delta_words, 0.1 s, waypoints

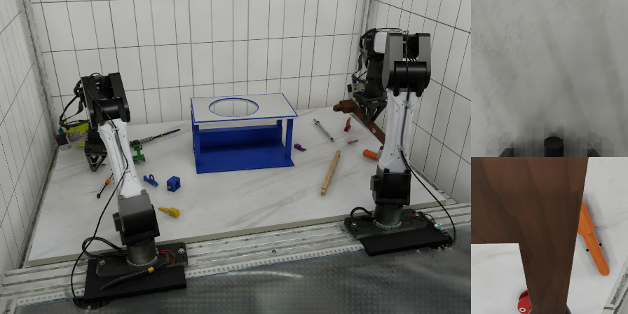R 407 538 1186, 0 100 0, 94 0 35, 12. L -448 670 1158, -25 97 -6, -28 -1 96, 45. Camera 685, 0 49 87, 100 0 0

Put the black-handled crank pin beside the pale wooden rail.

R right 0 tipaway 0 close 12 L down 1 away 1 cw 1 close 1
